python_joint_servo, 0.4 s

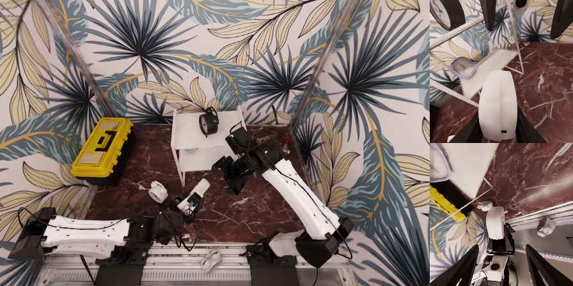R joints 37 78 94 -82 -23 82, 191 -88 298, 6 53 -84, -65 -63 -44, 73. L joints -83 66 37 3 -52 2, 169 5 222, 83 -47 -29, -55 -75 -37, 39. Camera -104 -67 889, 62 -1 -78, 0 -100 1
right.servo_j([0.640, 1.367, 1.643, -1.427, -0.398, 1.428])
right.gripper.move(0.073)
left.servo_j([-1.450, 1.146, 0.647, 0.048, -0.902, 0.041])
left.gripper.move(0.039)

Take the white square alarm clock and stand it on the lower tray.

right.servo_j([0.460, 1.246, 1.509, -1.357, -0.324, 1.195])
left.servo_j([-1.365, 1.343, 0.720, 0.454, -1.051, 0.216])
left.gripper.move(0.020)
